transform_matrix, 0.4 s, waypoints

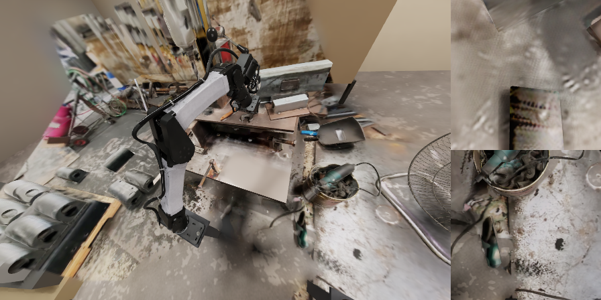R 277 -357 300, 46 -1 -89, 1 -100 1, 92. L 524 177 187, 51 -8 -86, -17 -99 -1, 50. Camera 53 3 549, 49 41 -77, 42 -88 -21
right matrix: 0.889 0.010 0.458 0.277 0.015 -1.000 -0.007 -0.357 0.457 0.013 -0.889 0.300; gripper: 0.092
left matrix: 0.846 -0.170 0.505 0.524 -0.150 -0.985 -0.081 0.177 0.512 -0.008 -0.859 0.187; gripper: 0.050

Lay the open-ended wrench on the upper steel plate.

right matrix: 0.889 0.010 0.458 0.277 0.015 -1.000 -0.007 -0.357 0.458 0.013 -0.889 0.300
left matrix: 0.840 -0.172 0.514 0.527 -0.149 -0.985 -0.087 0.178 0.522 -0.004 -0.853 0.187; gripper: 0.006
